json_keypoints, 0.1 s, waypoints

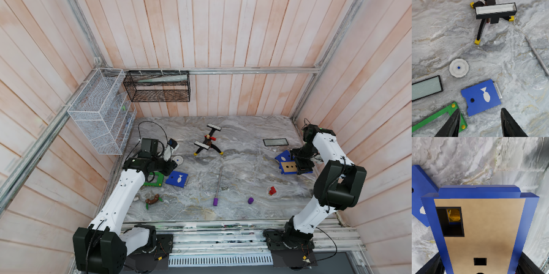R 302 -401 111, -3 0 -100, -100 -3 3, 74. L 299 213 177, 49 -35 -79, -58 -81 0, 47. Camera -117 59 880, 63 -1 -78, -2 -100 0
{"right": {"points": [305.2, -400.9, 230.5, 348.7, -399.6, 109.2, 254.9, -402.6, 111.9]}, "left": {"points": [239.6, 255.2, 272.7, 279.6, 185.6, 177.5, 318.3, 240.0, 177.4]}}

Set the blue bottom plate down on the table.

{"right": {"points": [308.0, -378.8, 250.2, 346.4, -368.0, 130.1, 269.2, -390.6, 130.3]}, "left": {"points": [239.8, 254.0, 273.9, 279.5, 184.7, 178.4, 318.1, 239.1, 178.3]}}
